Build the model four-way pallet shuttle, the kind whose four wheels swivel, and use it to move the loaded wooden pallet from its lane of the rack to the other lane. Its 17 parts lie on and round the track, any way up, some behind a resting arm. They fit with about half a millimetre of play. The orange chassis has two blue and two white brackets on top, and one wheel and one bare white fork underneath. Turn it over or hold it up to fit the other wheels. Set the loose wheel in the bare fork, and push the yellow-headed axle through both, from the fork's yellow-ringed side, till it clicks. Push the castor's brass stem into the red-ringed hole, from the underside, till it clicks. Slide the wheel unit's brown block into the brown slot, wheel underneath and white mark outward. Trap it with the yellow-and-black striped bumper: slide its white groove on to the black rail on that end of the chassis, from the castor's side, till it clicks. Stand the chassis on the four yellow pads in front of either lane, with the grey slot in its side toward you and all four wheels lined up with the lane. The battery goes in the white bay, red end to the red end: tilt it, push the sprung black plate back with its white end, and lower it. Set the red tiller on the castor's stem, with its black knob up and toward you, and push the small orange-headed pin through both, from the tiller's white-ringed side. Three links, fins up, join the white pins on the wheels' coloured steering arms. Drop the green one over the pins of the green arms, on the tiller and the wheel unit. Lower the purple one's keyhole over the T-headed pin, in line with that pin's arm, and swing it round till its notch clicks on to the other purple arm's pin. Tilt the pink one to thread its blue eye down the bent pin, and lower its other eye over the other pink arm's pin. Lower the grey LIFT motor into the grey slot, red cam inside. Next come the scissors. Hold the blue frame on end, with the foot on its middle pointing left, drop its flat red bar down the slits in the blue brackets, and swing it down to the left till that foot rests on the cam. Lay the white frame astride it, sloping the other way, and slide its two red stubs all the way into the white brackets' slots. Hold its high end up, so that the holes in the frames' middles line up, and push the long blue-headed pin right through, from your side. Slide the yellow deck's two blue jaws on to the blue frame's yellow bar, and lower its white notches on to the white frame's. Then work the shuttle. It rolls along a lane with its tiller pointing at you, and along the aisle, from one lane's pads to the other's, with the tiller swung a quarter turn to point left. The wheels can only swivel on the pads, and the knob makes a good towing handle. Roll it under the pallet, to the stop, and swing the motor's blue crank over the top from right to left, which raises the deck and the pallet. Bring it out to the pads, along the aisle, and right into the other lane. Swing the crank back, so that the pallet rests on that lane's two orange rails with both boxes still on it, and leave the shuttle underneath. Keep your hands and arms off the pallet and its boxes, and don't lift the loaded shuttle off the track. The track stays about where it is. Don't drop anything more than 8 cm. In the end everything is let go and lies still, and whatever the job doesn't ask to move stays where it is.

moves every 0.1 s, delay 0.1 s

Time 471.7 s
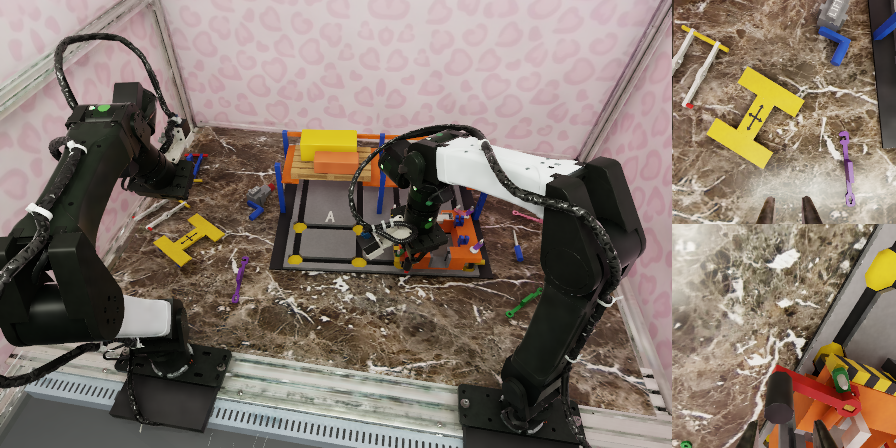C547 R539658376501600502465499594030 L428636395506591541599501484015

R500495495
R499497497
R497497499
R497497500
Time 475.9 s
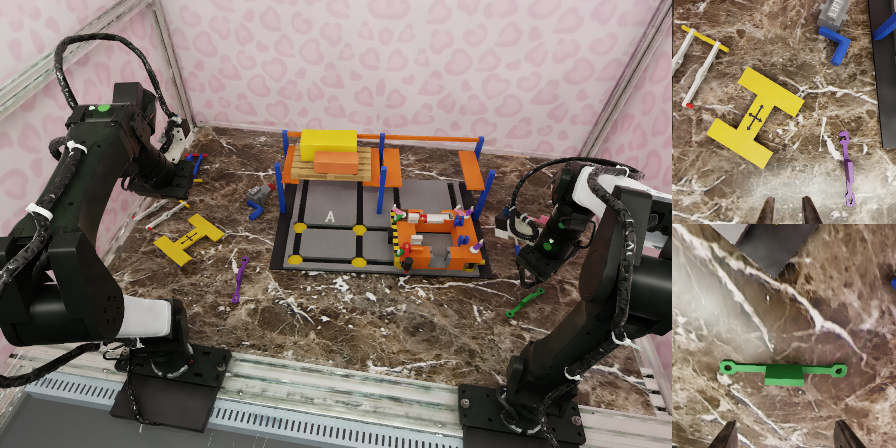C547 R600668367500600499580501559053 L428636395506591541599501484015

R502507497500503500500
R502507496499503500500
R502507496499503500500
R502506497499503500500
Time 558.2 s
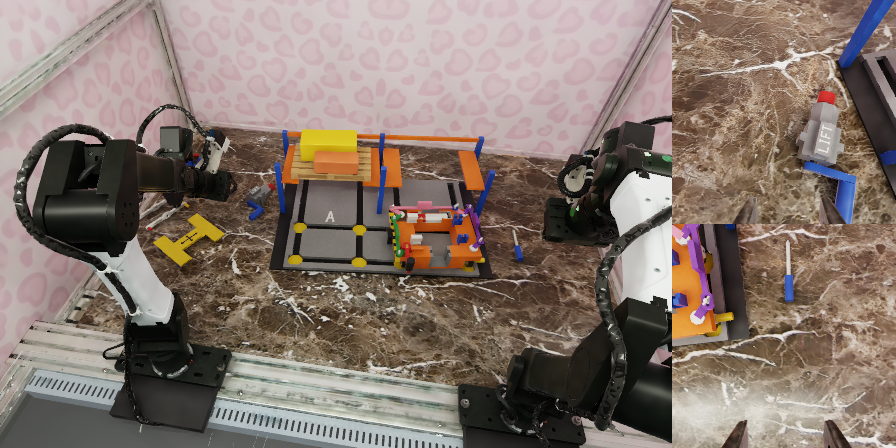C547 R598636367507591540599499484041 L439664433530568567594491467035

L503504517526510493500
L511497510528512494500
L516492506529514495500
L518487500528513496500
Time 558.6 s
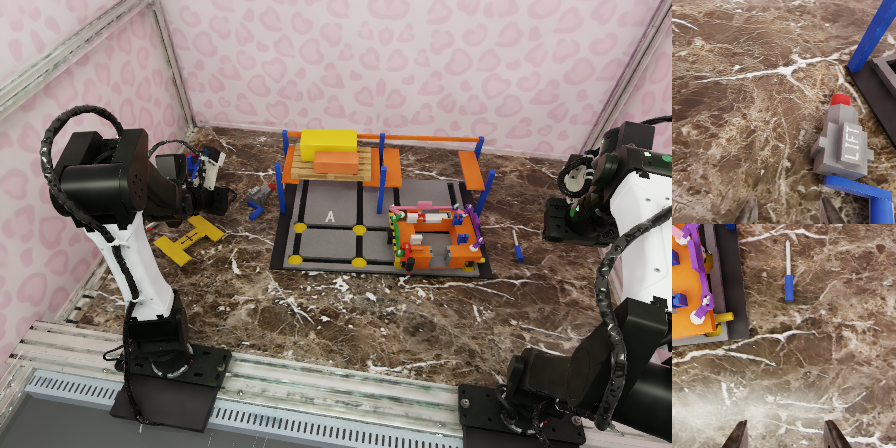C547 R598636367507591540599499484041 L438673435538556574592489461035

L517483497526513497500
L514480496524511498500
L512479497520509498500
L510482495517508499500
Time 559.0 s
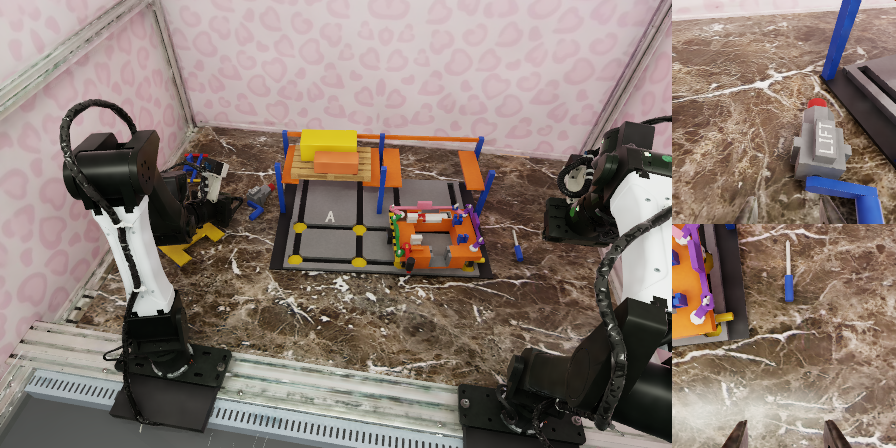C547 R598636367507591540599499484041 L441674433546542579588493453035

L509483493515508499500
L509487491513507499500
L509489490512507499500
L508490491510506499500
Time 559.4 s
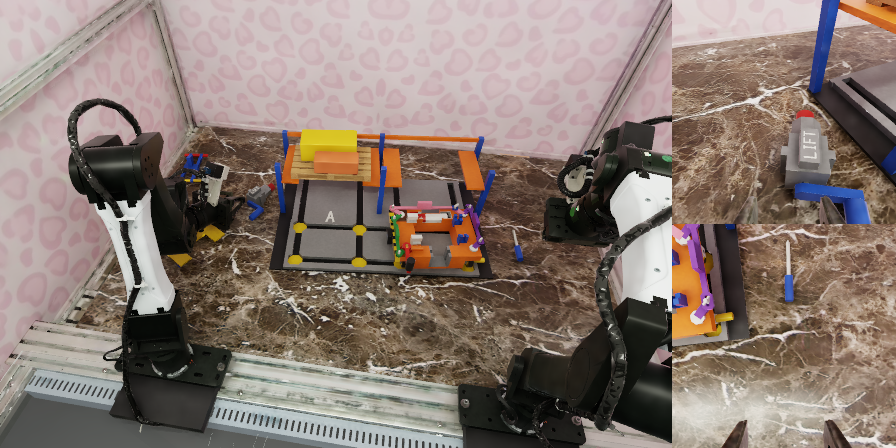C547 R598636367507591540599499484041 L443673432549534580586497449035

L507489493509506499500
L505489495507505499500
L504491495506504500500
L504493495504503500500
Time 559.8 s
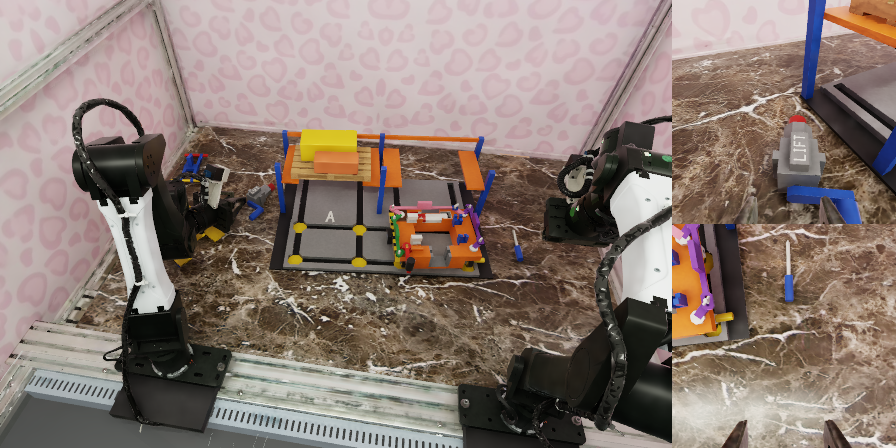C547 R598636367507591540599499484041 L444671431551530580584499446035

L504495495504503500500
L503496495503503500500
L502496497502502500500
L501498499
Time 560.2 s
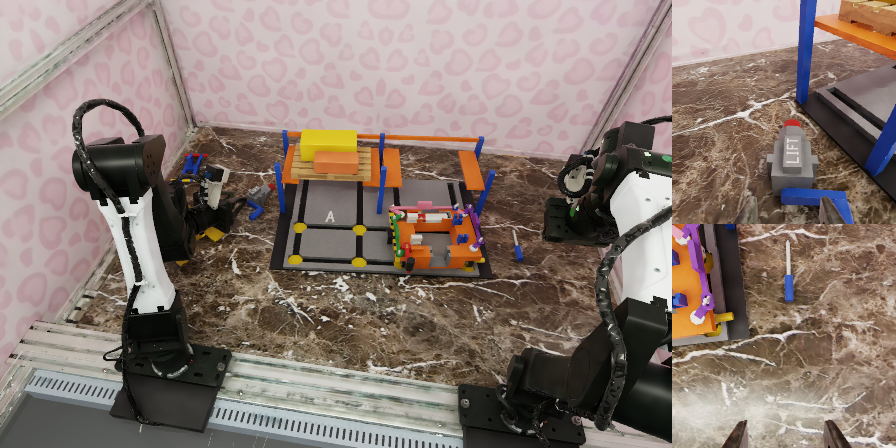C547 R598636367507591540599499484041 L445670430553527580583500445035

hold
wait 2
L508502508
L514504515500501500500
L513504517
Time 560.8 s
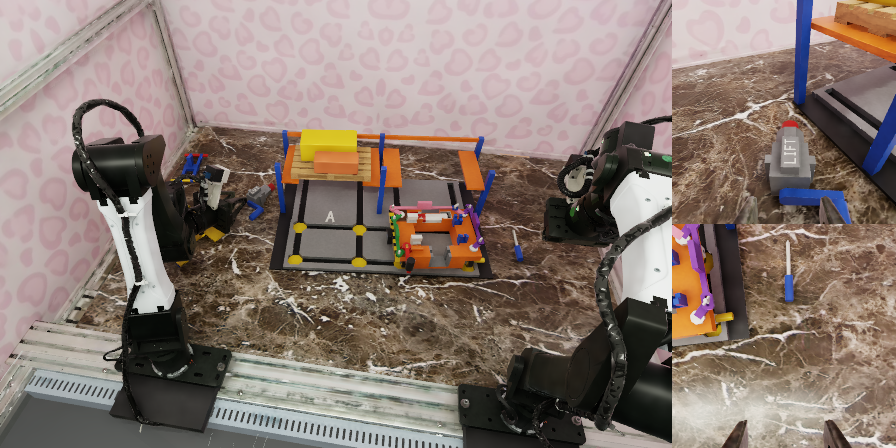C547 R598636367507591540599499484041 L446670430554527580583501444035

L512504519
L508503518
L507504518
L505503514
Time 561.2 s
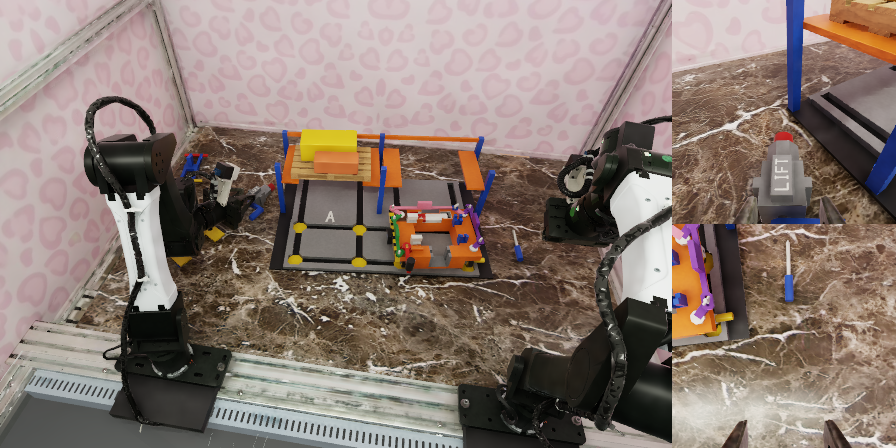C547 R598636367507591540599499484041 L450672435556527579581502442035

L504503513500497499500
L504502512
L505502513
L504500512
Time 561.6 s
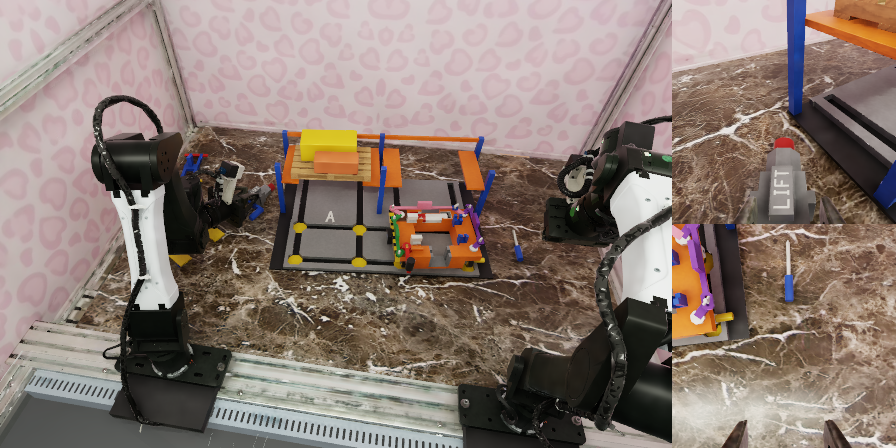C547 R598636367507591540599499484041 L451673437555527579581503442035

L503500512
L504501512
L504501510
L503501507
